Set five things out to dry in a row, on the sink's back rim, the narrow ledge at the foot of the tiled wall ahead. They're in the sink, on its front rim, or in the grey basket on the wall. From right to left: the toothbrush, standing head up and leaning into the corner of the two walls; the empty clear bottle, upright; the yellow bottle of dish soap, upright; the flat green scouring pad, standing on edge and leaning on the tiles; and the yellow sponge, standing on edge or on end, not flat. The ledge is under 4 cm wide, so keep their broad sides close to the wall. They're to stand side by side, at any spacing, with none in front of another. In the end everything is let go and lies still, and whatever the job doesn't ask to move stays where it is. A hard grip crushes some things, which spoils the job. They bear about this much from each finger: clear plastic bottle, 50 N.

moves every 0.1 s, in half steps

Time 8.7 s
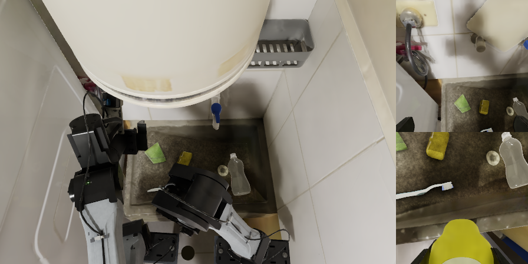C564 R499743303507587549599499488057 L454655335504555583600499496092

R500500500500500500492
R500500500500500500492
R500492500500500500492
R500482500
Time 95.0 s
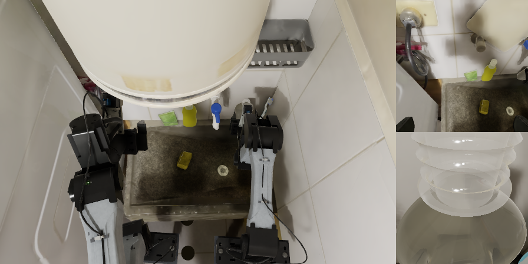C564 R549746395504528596600499496063 L454655335504555583600499496092

R496518507497512497500
R497520505497508497500
R495520505498506500500
R495516505
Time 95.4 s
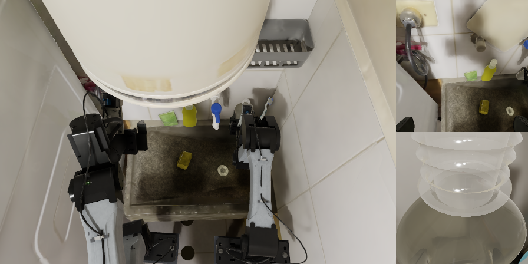C564 R549749397508528596600499492063 L454655335504555583600499496092

R492510506
R493506505
R491506502
R492506500
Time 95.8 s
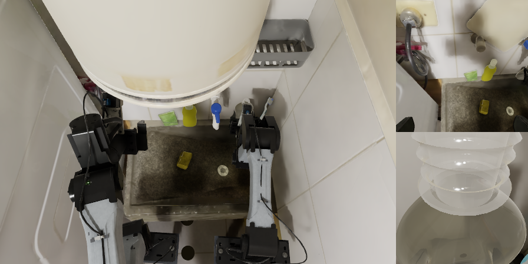C564 R549749397509528596600499491063 L454655335504555583600499496092

R492506500
R492508500
R492506500
R492506498
R492506498
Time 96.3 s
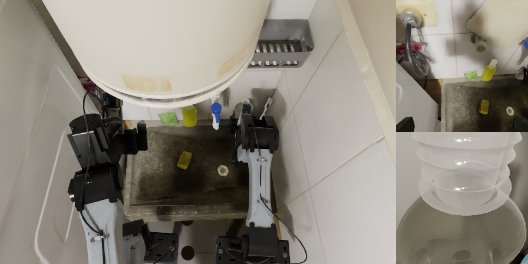C564 R549749398510528596599499490063 L454655335504555583600499496092

R494506499
R494506499
R494504499
R496504499
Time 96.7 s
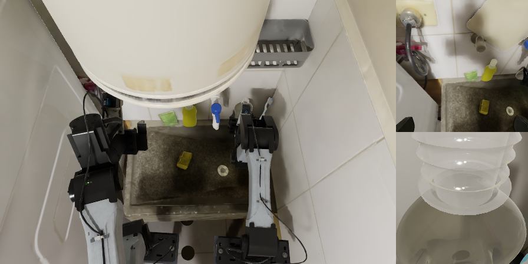C564 R549749398511528595599498489063 L454655335504555583600499496092

R497504497
R498504498
R498504498
R498504498
R498504498
R498504498
R498504498
R498504498
R498504498
R498504498
R497504497498500500522
R497502495498500500522
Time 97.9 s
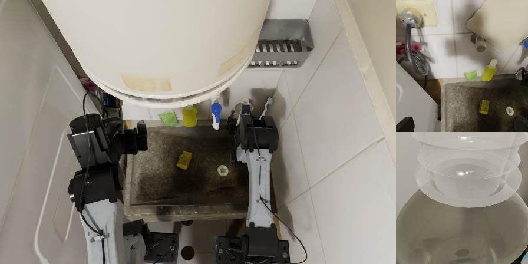C564 R548751397510530595599498490078 L454655335504555583600499496092

R499494496502500498512
R505484497
R506480483
R504476472
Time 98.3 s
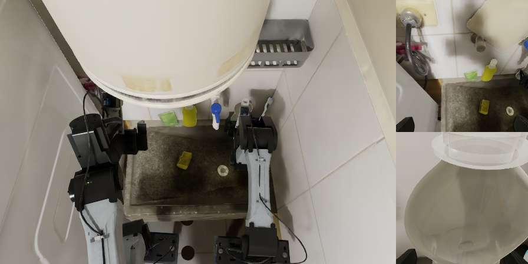C564 R547752394509531595600499491083 L454655335504555583600499496092

R505474479
R505466487507502497500
R506458493509502498500
R505454495509502498500
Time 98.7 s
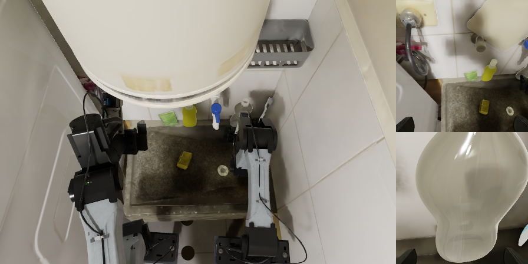C564 R547754389508535593600499492083 L454655335504555583600499496092

R506450499511502498500
R505442505513502497500
R506438508515502497500
R506436510515502497500
